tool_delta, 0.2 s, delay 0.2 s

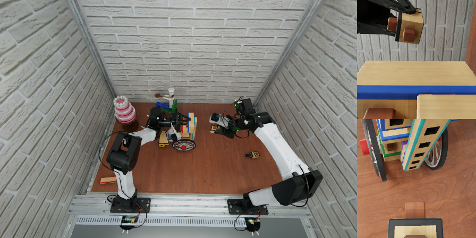R 211 637 432, -55 78 31, 28 -19 94, 31. L 63 654 486, 100 -2 -2, 2 100 1, 63. Camera 889, 1 79 62, 100 -1 0

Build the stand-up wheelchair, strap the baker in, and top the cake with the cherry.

R516481521524507486469 L500500500500500500459
